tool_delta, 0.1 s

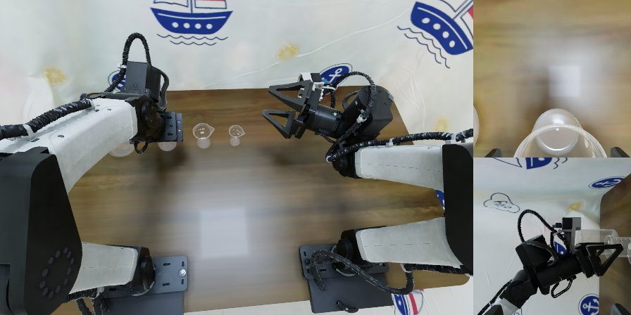R 93 404 329, -94 -1 35, 0 100 1, 76. L -170 540 334, -4 91 41, 100 0 9, 77. Camera 607, 4 90 44, 100 -5 0

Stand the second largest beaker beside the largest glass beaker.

R500500500500500500501 L508499441500501501499
